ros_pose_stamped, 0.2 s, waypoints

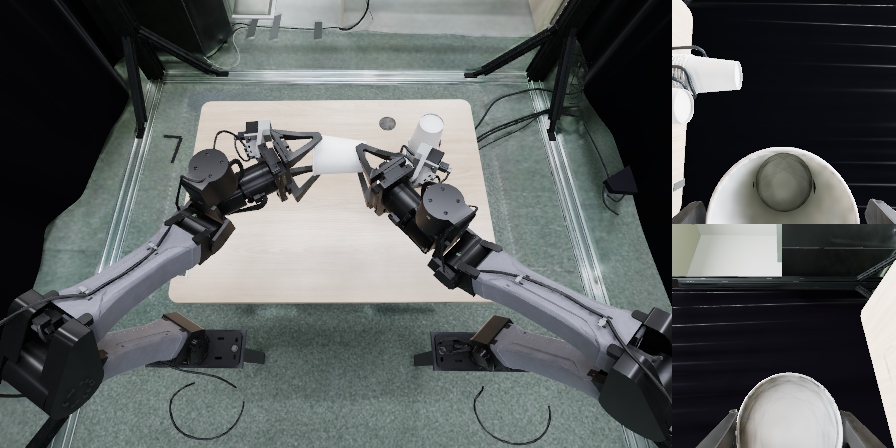R 304 -44 298, 80 60 -3, -2 -2 -100, 57. L 312 42 300, 50 -86 -2, 2 -1 100, 92. Camera -45 -6 837, 38 1 -92, 1 -100 -1
right_pose: {position: {x: 0.3036, y: -0.0441, z: 0.2978}, orientation: {x: -0.642, y: 0.320, z: -0.316, w: 0.621}}
right_gripper: {position: 0.0567}
left_pose: {position: {x: 0.3123, y: 0.0418, z: 0.3001}, orientation: {x: 0.689, y: 0.189, z: 0.179, w: 0.676}}
left_gripper: {position: 0.0920}

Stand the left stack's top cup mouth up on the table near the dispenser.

right_pose: {position: {x: 0.3051, y: -0.0468, z: 0.2987}, orientation: {x: -0.636, y: 0.327, z: -0.324, w: 0.619}}
right_gripper: {position: 0.0537}
left_pose: {position: {x: 0.3124, y: 0.0417, z: 0.3004}, orientation: {x: 0.689, y: 0.189, z: 0.178, w: 0.676}}
